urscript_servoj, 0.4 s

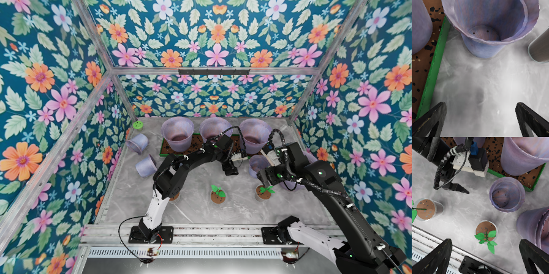R joints 25 58 73 -74 0 0, 206 -209 247, 44 20 -87, 42 -91 1, 90. L joints -43 123 95 -32 28 32, 325 -106 71, 0 -63 -78, -99 -10 9, 90. Camera -107 58 890, 62 0 -79, 0 -100 0
servoj([0.4419, 1.0043, 1.2696, -1.2999, -0.0019, 0.0037]) # right
rq_move(2) # right
servoj([-0.7530, 2.1507, 1.6547, -0.5560, 0.4836, 0.5582]) # left
rq_move(1) # left

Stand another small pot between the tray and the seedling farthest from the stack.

rq_move(0) # right
servoj([-0.6839, 1.9527, 1.6354, -0.8202, 0.3873, 0.6477]) # left
rq_move(0) # left
